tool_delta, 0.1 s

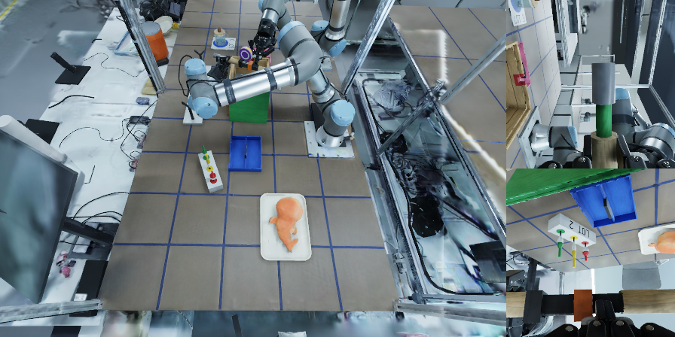R 36 644 922, -29 53 -80, 94 0 -34, 0. L -99 658 942, 35 2 94, 0 -100 2, 24. Camera 1014, 3 87 48, 100 -3 0

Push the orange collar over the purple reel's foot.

R500499499501500500501 L500500500500500500476
